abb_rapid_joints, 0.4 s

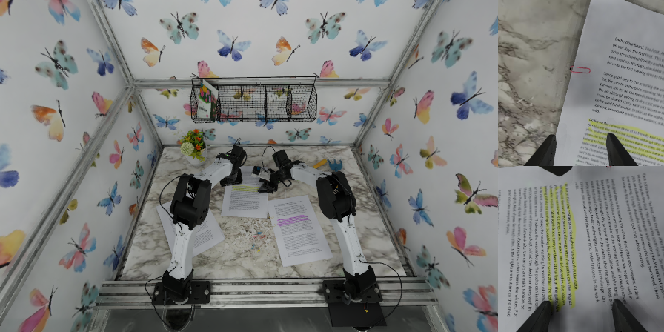R joints 24 139 104 -30 -32 -48, 459 0 15, 12 63 -77, 98 -18 0, 60. L joints -23 127 100 -48 -11 -32, 458 152 50, 31 10 -95, 19 -98 -4, 48. Camera -123 67 890, 63 -1 -78, -1 -100 0
T_ROB_R: MoveAbsJ [24.3,139.2,104.2,-30.2,-31.6,-48.2], vmax, fine, tool0;
T_ROB_R: g_MoveTo 59.5;
T_ROB_L: MoveAbsJ [-23.2,127.1,100.0,-48.4,-11.3,-32.2], vmax, fine, tool0;
T_ROB_L: g_MoveTo 47.9;

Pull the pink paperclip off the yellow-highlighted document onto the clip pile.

T_ROB_R: MoveAbsJ [24.5,141.2,103.2,-30.4,-28.3,-48.6], vmax, fine, tool0;
T_ROB_R: g_MoveTo 59.4;
T_ROB_L: MoveAbsJ [-18.4,139.7,121.6,-55.3,-7.5,-23.6], vmax, fine, tool0;
T_ROB_L: g_MoveTo 49.1;
